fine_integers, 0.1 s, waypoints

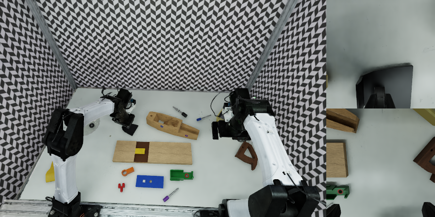R 267 -300 209, 21 0 -98, 1 -100 0, 94. L 430 156 42, 25 -8 -96, -34 -94 -1, 10. Camera -110 -51 817, 65 2 -76, 4 -100 1
26692,-29993,20926,31217,87,3235,9435,43042,15629,4239,30293,-5267,4093,1009

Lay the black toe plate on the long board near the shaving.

26630,-29988,20904,31197,58,3293,9436,42665,15513,7222,30372,-5220,4036,0
